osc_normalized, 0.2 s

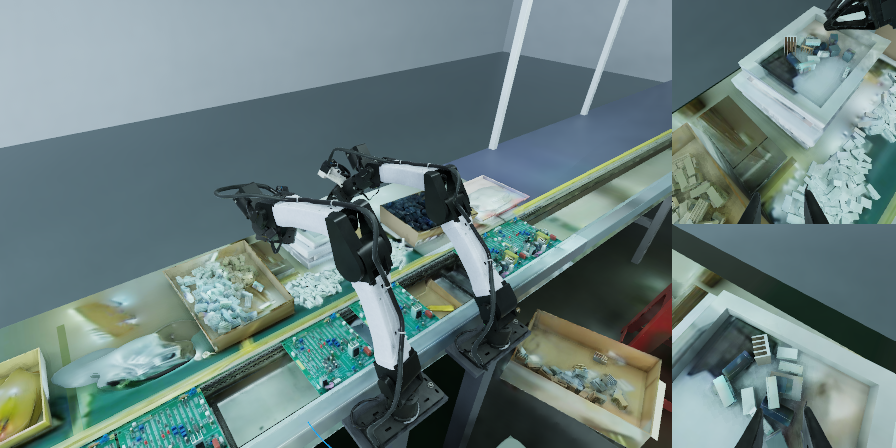R 629 -89 147, 67 36 -65, 52 -85 7, 25. L 498 155 187, 54 -52 -67, -70 -72 0, 27. Camera -310 550 824, 67 -48 -56, -58 -82 0

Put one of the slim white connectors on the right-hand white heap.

[0.021, 0.041, -0.038, 0.004, 0.003, 0.021, 0.49, 0.000, 0.000, 0.000, 0.000, 0.000, 0.000, 0.41]
